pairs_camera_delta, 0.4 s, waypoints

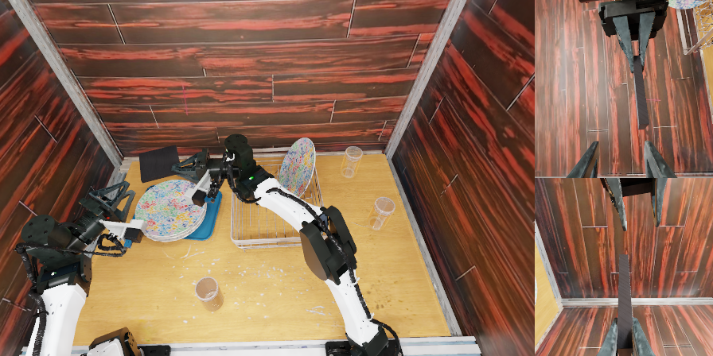R -243 -22 762, -100 2 0, -1 -63 -78, 12. L -343 31 693, 52 -70 49, -7 54 84, 40. Camera 898, -2 -64 -77

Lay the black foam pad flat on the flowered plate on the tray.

R: position x=+0 y=+0 z=+0 rotation rx=-0.3 ry=+0.0 rz=+0.0 grip=-12 | L: position x=-7 y=+7 z=+24 rotation rx=-6.7 ry=+1.1 rz=-4.2 grip=+1
